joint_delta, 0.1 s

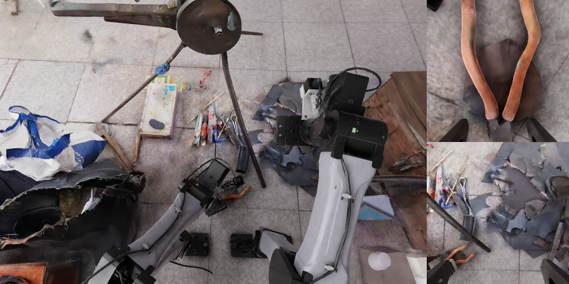R joints -13 77 99 -84 -5 -12, 278 -184 296, 46 -1 -89, -1 -100 1, 92. L joints -33 63 29 -43 7 30, 150 20 22, 12 -21 -97, -90 -45 -1, 62. Camera 19 24 823, 39 1 -92, 3 -100 0

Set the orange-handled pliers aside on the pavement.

L501505482518510495499
